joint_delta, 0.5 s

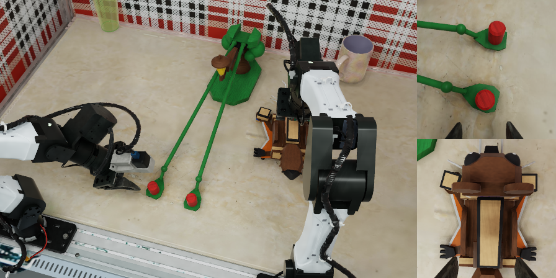R joints 14 95 75 -45 1 4, 385 -214 134, 42 8 -90, 17 -99 0, 53. L joints -41 54 23 -21 17 40, 155 104 65, 25 -61 -75, -97 -12 -22, 43. Camera -397 -216 952, 62 17 -77, 27 -96 0

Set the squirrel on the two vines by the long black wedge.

R495528483538497494501 L500500500500500500501
